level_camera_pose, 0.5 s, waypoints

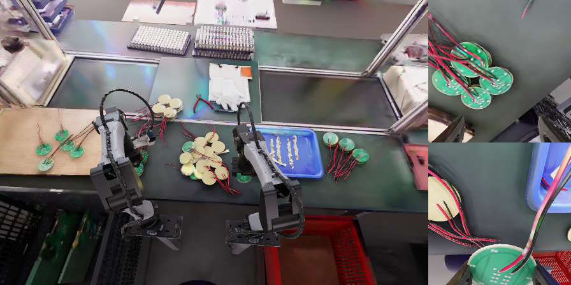R 138 871 354, 6 100 -7, 100 -6 -1, 60. L -308 845 412, 0 100 -2, 57 -1 -82, 75. Camera 964, 2 87 50, 100 -2 0
R534718339506600493600494499060 L423711353500600498557499418075

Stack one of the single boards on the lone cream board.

R574721328506600507600495493044 L464710355496600498583502445076
